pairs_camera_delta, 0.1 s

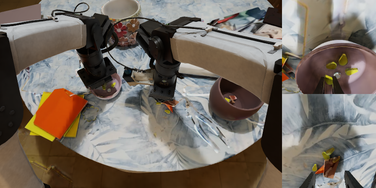R 63 -2 563, 0 44 90, 20 -88 43, 45. L -129 -26 604, 1 48 88, 83 -49 26, 13. Camera 556, -1 -46 -89

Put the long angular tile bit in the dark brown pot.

R: position x=+1 y=+13 z=+13 rotation rx=-2.0 ry=+1.5 rz=-0.1 grip=+1 | L: position x=-2 y=+2 z=+1 rotation rx=-0.2 ry=+0.6 rz=+1.3 grip=-13
